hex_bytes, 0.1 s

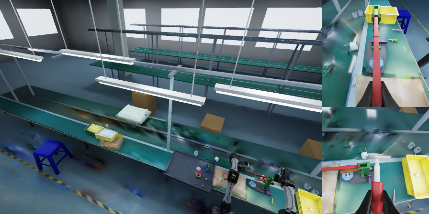R 1171 1396 866, 47 69 56, 85 -16 -51, 17. L 965 1554 1060, 80 49 -35, -40 0 -92, 12. Camera 1754, 0 54 84, 100 0 0

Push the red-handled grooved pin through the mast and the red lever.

800800800800800800FFF7FB80180D7FF80B7FAFFF
